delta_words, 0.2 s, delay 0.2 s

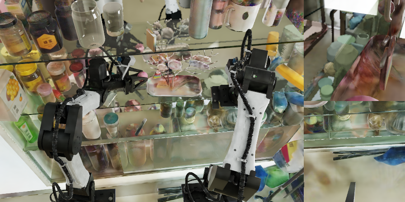R 244 654 523, -5 88 48, 100 2 6, 94. L -42 721 700, 91 13 40, 41 -6 -91, 43. Camera 1058, 0 78 62, 100 1 0

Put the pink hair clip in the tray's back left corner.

L right 7 down 12 away 7 tipnear 2 ccw 1 close 10
